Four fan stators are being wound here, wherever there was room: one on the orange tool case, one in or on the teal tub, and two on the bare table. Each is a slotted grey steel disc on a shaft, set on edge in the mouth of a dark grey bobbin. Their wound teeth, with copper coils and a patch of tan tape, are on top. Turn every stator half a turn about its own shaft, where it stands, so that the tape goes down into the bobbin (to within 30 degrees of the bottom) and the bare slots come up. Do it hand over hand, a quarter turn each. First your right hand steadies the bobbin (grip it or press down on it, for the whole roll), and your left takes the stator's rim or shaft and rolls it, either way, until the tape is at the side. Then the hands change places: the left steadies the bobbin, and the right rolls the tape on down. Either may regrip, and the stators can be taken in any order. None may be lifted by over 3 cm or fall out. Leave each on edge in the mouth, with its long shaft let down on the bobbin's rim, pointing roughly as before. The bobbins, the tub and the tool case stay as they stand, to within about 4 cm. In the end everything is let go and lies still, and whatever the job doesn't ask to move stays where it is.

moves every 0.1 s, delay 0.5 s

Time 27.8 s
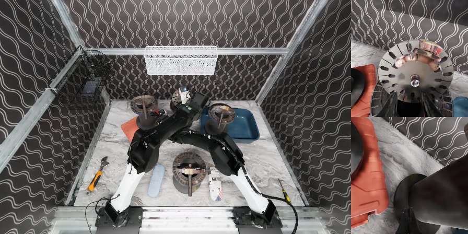C552 R496684390503554584583451528001 L509649399473544586594490534037

R504506497
R503504498 L501502500
L500502500
hold
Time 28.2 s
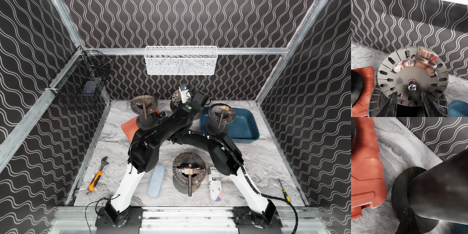C552 R498688389508556582579447529001 L510646400474541587593486534037

R499498501
R498497501
R498497501
R498497501
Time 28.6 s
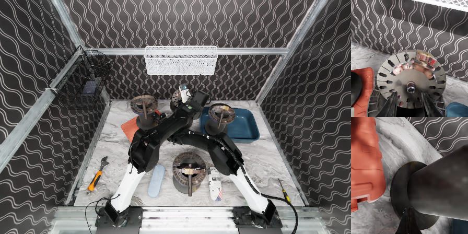C552 R500690388509558581578445530001 L510646400474541587593486535037

R498498501
R498498501
R498498501
R498498501
R498498501
R498498501
R498498501
R499498501
R502500505 L500501502
R505503508 L500503506499501500500
R507508510 L499504509
R507514509 L499505512499502500500
R505522503498500499500 L500506511
R503530496496499498500 L498506511
R505539489492498495500 L498503509
